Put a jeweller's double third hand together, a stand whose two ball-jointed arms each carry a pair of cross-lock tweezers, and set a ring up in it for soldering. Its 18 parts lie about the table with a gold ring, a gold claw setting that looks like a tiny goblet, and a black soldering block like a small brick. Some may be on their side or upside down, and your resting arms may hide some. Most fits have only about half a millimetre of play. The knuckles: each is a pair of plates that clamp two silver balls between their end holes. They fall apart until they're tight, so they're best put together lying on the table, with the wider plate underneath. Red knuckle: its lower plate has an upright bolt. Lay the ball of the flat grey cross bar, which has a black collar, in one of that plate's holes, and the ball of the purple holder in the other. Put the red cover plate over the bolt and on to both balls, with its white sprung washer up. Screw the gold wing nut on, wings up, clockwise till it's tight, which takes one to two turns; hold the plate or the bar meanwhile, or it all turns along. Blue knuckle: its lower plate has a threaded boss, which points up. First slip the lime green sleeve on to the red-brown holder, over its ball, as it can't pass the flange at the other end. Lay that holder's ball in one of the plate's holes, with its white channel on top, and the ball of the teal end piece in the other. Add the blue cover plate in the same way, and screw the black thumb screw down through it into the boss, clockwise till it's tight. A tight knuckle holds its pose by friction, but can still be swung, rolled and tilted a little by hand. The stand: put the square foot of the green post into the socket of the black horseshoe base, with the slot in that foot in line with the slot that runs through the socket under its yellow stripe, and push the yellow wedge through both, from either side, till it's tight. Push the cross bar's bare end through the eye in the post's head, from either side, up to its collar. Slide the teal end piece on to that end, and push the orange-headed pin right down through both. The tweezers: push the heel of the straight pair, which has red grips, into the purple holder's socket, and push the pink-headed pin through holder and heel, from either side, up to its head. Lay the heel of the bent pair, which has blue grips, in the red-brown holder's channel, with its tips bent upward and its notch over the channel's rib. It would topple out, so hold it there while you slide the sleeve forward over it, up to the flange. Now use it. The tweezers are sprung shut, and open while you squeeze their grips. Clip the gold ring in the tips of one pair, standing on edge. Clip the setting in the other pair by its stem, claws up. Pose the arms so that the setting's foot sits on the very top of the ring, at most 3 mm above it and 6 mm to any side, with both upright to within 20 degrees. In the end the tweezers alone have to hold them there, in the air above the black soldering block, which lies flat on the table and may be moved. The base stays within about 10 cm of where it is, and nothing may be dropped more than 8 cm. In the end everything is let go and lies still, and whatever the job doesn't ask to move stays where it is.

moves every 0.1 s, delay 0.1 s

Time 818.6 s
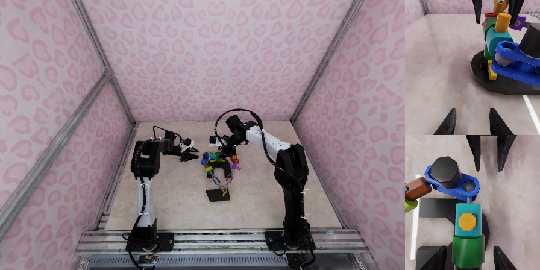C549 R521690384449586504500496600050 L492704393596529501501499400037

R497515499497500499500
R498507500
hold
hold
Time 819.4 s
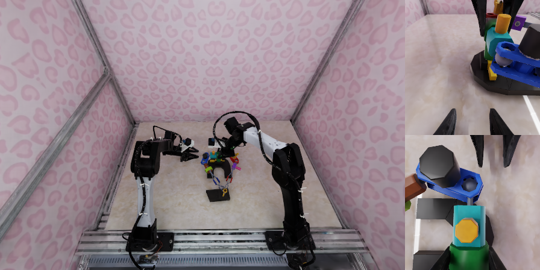C549 R520694384450587501500498600036 L492704393596529501501499400037

R500499499500500500466
R500499499500500500465
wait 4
R500500501
R499500503500502500490
R499500504500503500490
R499500506500504500490
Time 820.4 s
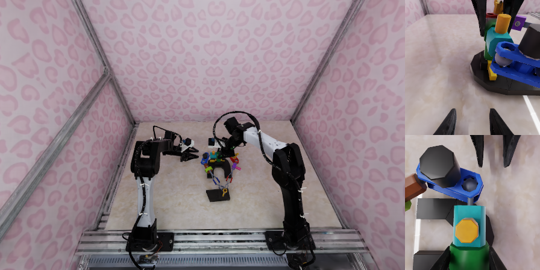C549 R520694384450587501500498600036 L492704393596529501501499400037

R498500508500505500490
R498500509500506500490
R498500509500506500490
R498500509501505500490
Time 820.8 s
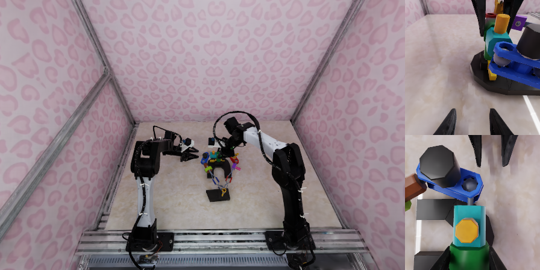C549 R520694384450587502502499600036 L492704393596529501501499400037

R498500509501505500490
R498500509501505500490
R498500509501505500490
R498500508501504500490
R498500508501503500490
